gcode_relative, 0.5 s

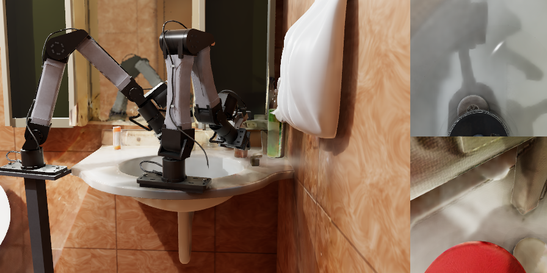R 356 -353 41, 78 -28 -56, -34 -94 0, 59. L 242 -160 45, 26 -53 -80, -82 -56 10, 18. Camera -885 -560 331, 95 26 -20, 26 -96 0

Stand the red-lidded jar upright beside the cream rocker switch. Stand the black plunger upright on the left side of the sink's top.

T1 G91 G1 X0.0 Y0.0 Z0.0 A0.0 B0.0 C0.0 S48.6
T2 G91 G1 X-26.7 Y53.3 Z108.8 A-2.8 B-6.6 C3.7 S6.0
